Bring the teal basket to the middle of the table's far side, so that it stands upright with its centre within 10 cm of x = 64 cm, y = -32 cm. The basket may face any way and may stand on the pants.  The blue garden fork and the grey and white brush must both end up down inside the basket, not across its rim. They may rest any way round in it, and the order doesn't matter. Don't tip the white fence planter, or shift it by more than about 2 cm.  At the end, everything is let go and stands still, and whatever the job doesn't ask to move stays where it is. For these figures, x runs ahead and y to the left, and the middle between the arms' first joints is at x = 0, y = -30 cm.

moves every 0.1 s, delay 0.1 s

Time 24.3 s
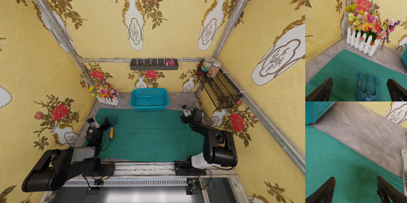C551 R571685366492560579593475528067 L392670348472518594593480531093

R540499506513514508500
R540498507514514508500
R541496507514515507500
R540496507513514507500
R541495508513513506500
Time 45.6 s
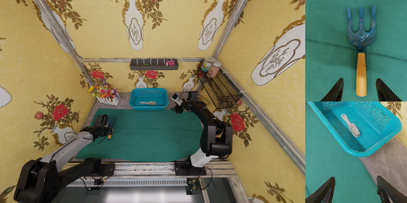C551 R541662373444565552561490579067 L405685332482588544598512517056

R506491497504502499500 L500499497
R506491497504502499500 L500499497
R506490498504502499500 L500499498
R506490498504502499500 L500499498
R506490498504502499500 L500499498
R506490498504502499500 L500499498
R506490498504502499500 L500499498
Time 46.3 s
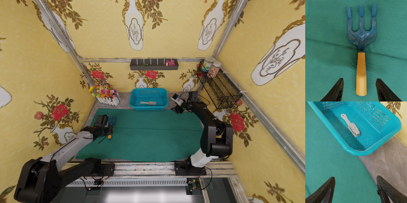C551 R541662373444565551561490579067 L405686332482589543598512517056

R506490498504502499500
R505491499504502499500
R504494501503501499500
R502499502
R502502502
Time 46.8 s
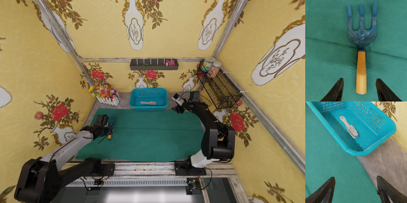C551 R542659372445563554562488578067 L405685331482589541598512517056

R502502501
R502502502
R502502502
R502502501
R502502501
R502502501
R502502501
R502502502
R501502501
R501502501
R501502501
R501502501 L499507503500500500493
L499514506500501500493
R501502501 L498520508500501500490
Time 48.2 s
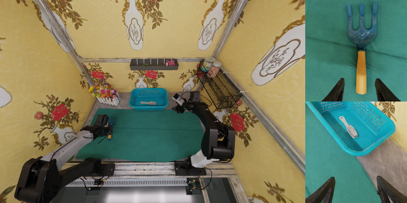C551 R542659373445563555562487577067 L405686332482589541598512517050

R501502501 L498523507500501500493
R501502501 L498523505
L498520504
L498515503
L498513502
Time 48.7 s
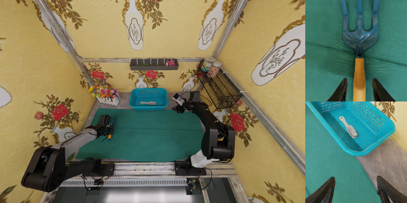C551 R543659373445563555562487577067 L405693335481589541598512517044

R500502500 L498513500
L498515499
L498516497
L498515497
L498512497
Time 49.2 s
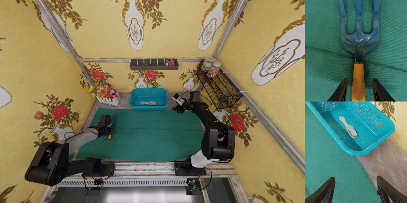C551 R543659373445563555562487577067 L405696337481589542598512517044

L498509496
L499507495
L499507494
L499507493
L498507493
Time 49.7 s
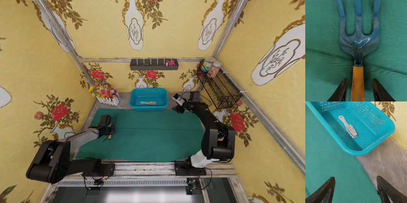C551 R543659373445563555562487577067 L405696338482589543598512517044

L499507493
L499507493
L498507493
L498507493
L499507493
L499507493
L499507493
L498507493
L499507493
L499506494
L499505495
L499505495
L499505495
L499505495
L499505495
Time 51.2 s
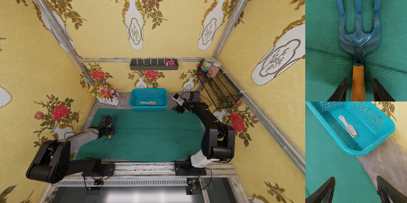C551 R543659373445563555562487577067 L404697337482589542598512517044

L499504496
L499502498
hold
hold
hold
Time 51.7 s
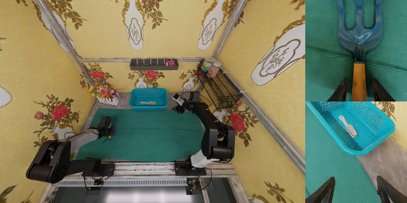C551 R543659373445563555562487577067 L404698336482589541598512516044

hold
L500500500500501500460
L500500500500501500460
L500499500500500500477
L500499500500500500481
L500499500500500500481
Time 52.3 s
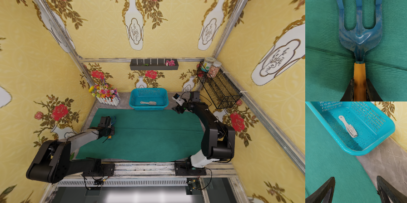C551 R543659373445563555562487577067 L404698336482589541598512516020

L500499500500500500481
L500485500
L500471501
L506450508501506500490
L511432518502512500490
L510447515501511500490
L506471504499508501490
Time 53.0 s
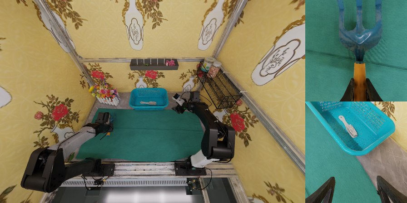C551 R543659373445563555562487577067 L406681342486588546599511509020

L503495492496504501490
L502501491496502501490
L502498496
L501497499
L501496500
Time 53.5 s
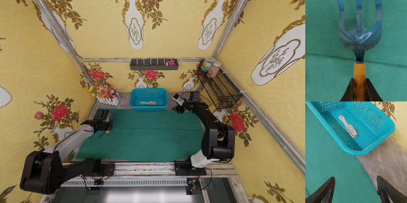C551 R543659373445563555562487577067 L406681340486589543599512506020

L501496500
L502496500
L502496501
L501496501
L501496501
L501496501
L502496501
L502496501
L502496501
L501496501
L501496501
L501496501
L501496501
L501496501
L501496501
L501496501
L501496501
L501496501
L507487509502505501490
L512478517503509502490
L522466532506516504490
L529461543508520506490
L531468542506520507490
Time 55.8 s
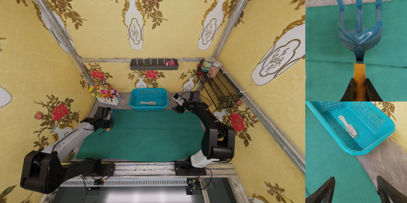C551 R543659373445563555562487577067 L412673347490587549599514494020

L528475538505519507490
L524480533504517507490
L523481534504516507490
L526481536505517506490
L526482537505516506490
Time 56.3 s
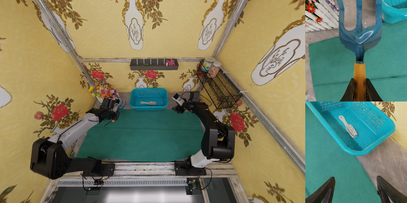C551 R543659373445563555562487577067 L423664360496583555594522473020

L528484537506517506490
L530485539506517505490
L531486539506517504490
L532486541507517504490
L533487542508518504490
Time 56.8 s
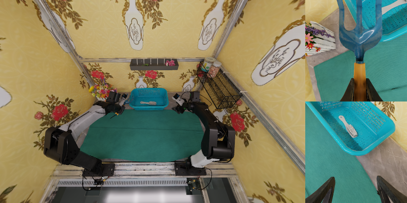C551 R543659373445563555562487577067 L433660373501581558585530456020

L533487542508518504490
L534490542508518504490
L535491543508518503490
L535492542508518503490
L536495542508518503490
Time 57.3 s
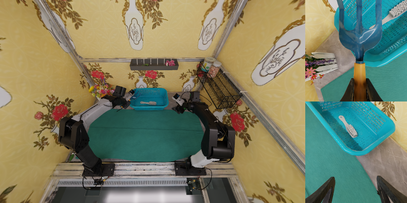C551 R543659373445563555562487577067 L445658387509578562572538442020

L537496542508519503490
L536498541508519503490
L537501541508519503490
L536505540508519503490
L536506539508519503490
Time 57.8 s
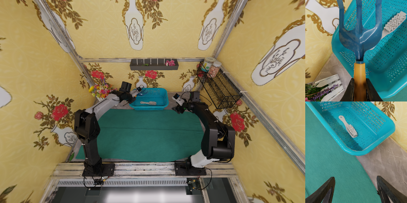C551 R543659373445563555562487577067 L456659401518575564556545431020

L536512538508519503490
L536515537508519503490
L534517535507519503490
L532522533507519503490
L530527530507520503490
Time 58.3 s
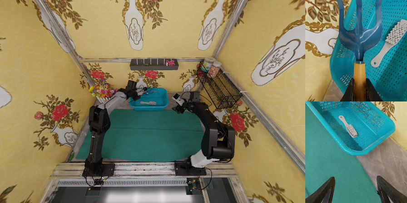C551 R543659373445563555562487577067 L467666414527573563538553424020

L528530526507519503490
L526535523507520502490
L523537521508520502490
L521536520508520502490
L517532517508516500490
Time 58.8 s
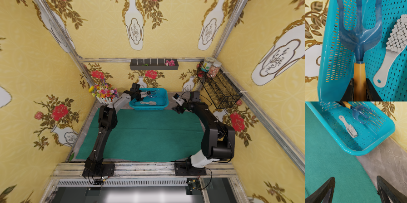C551 R543659373445563555562487577067 L475682420536573558516557419020

L515525515508512499490
L511520512507509498490
L509518511506507497490
L507521508504506497490
L505523506502504498490
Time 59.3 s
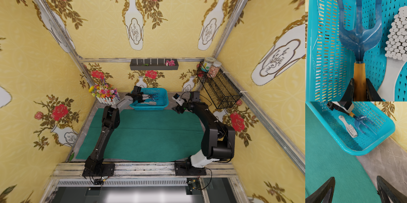C551 R543659373445563555562487577067 L478688423541570559507562422020

L503523505501504498490
L503522505501503498490
L502521505501503498490
L502520504501502498490
L501520504
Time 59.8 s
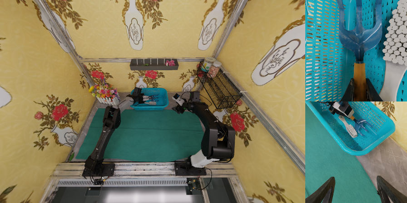C551 R543659373445563555562487577067 L479692424542569559505563422020

L501518503500501498525
L501516503500501498525
L501515503500501498521
L500516501
L500517501
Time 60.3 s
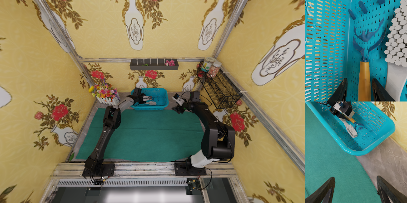C551 R543659373445563555562487577067 L479692424543568560506564423043

L499518500498501498500
L499518500498501498500
L500518500498501498500
L499518499497501499500
L499518499497501499500
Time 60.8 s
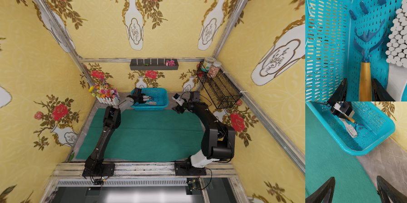C551 R543659373445563555562487577067 L480692425543568560506564424043

L499518499497501499500
L499518499497501499500
L499518499497501499500
L499518499497501499500
L499516500
L499511500
L499509499
L500509498
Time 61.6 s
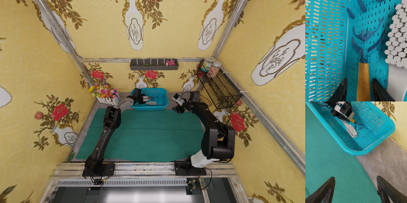C551 R543659373445563555562487577067 L479694425544567559506564423043

L500509498
L500509498
L499509498
L499509498
L499509497
L499509497
L499509497
L499509497
L499509497
L499509497
L499508497
L499508497
L499508497
L499494497
L499480496
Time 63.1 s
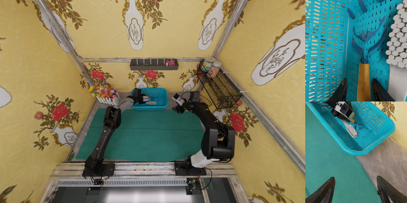C551 R543659373445563555562487577067 L480695425544567559506564423043

L497457493496496498507
L497434492496492494507
L494414487497488491517
L495416490500490492513
L497421496505493493508
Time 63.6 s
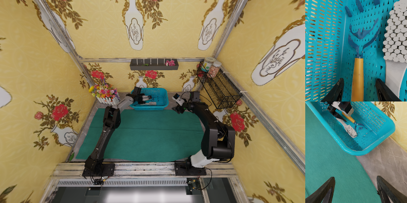C551 R543659373445563555562487577067 L478688421542573554513554417062

L495419491504491492500
L488426475501488491508
L481421459499485490507
L485425469502487492500
L493430490508491493500
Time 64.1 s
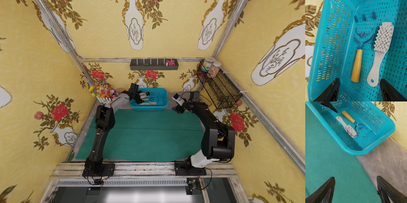C551 R543659373445563555562487577067 L473675411541575552524547415069

L494447495509492493500
L492466488505493495500
L490466484505493495500
L492454489508493495500
L494447494511494494500
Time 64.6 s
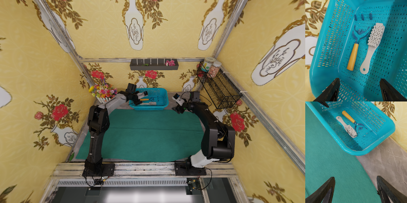C551 R543659373445563555562487577067 L469672404539576552532542415069

L496447496512494494500
L496453496511495495500
L496457497510495496500
L496459497509495496500
L496458497509495496500
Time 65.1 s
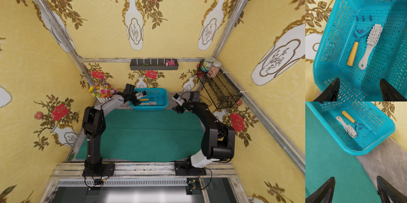C551 R543659373445563555562487577067 L468668401539574554536542417069

L497458498509496496500
L498458501510497497500
L498459503510497497500
L499460503510497497500
L499461502510497497500
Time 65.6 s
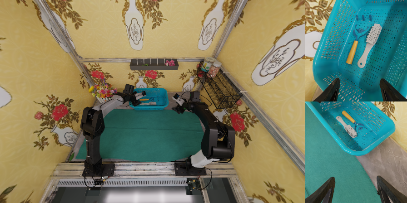C551 R543659373445563555562487577067 L467668400539574554538541417069

L499461502510498497500
L499461502510498498500
L499459503510498498500
L500459503510498497500
L499459504510498497500
L499459503510498497500
L500459503510498497500
L500459503510498497500
L500459503510498498500
L500459503510498497500
L500459503510498497500
L500459503510498497500
L500459503510498497500
L500459503510498497500
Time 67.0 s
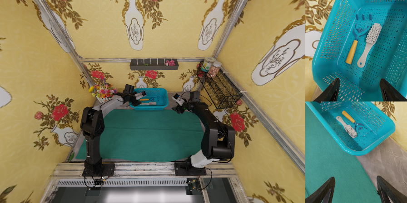C551 R543659373445563555562487577067 L467667399539574555538541417069

L499462503510498498500
L499472503507498498500
L500487501504499499500
hold
L500503500
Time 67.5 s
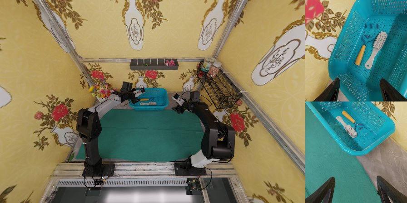C551 R543659373445563555562487577067 L467657401540568562541547422069

L500502500
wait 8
L501502499
L501502499
hold
hold
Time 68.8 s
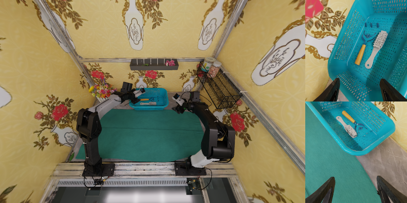C551 R543659373445563555562487577067 L466658401539568562541547422069

done
